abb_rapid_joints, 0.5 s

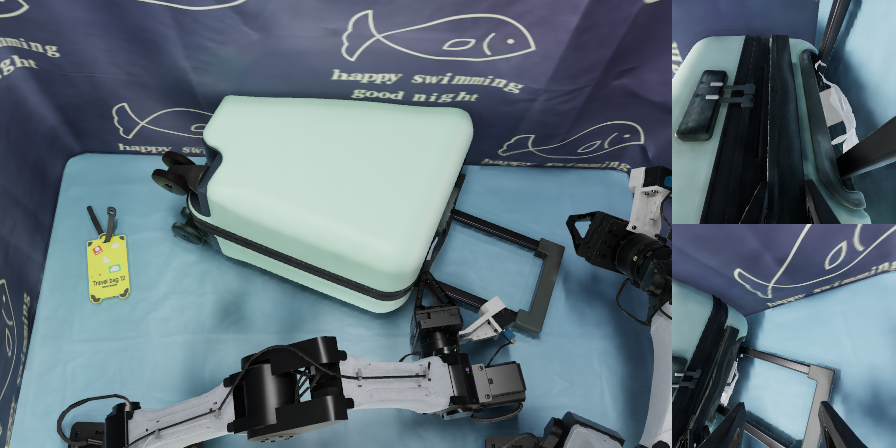R joints -22 66 51 -39 -31 2, 307 -339 183, 67 30 -68, -7 -89 -45, 53. L joints -80 141 103 -45 -84 6, 248 -117 89, 98 16 -10, -10 -1 -100, 26. Camera -79 10 1061, 40 1 -92, 3 -100 0
T_ROB_R: MoveAbsJ [-21.9,66.0,51.0,-38.5,-31.4,2.4], vmax, fine, tool0;
T_ROB_R: g_MoveTo 53.2;
T_ROB_L: MoveAbsJ [-79.7,141.3,102.5,-45.5,-84.4,5.9], vmax, fine, tool0;
T_ROB_L: g_MoveTo 25.9;

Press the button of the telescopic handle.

T_ROB_R: g_MoveTo 51.7;
T_ROB_L: MoveAbsJ [-83.2,141.2,101.2,-43.6,-78.9,6.5], vmax, fine, tool0;
T_ROB_L: g_MoveTo 19.8;
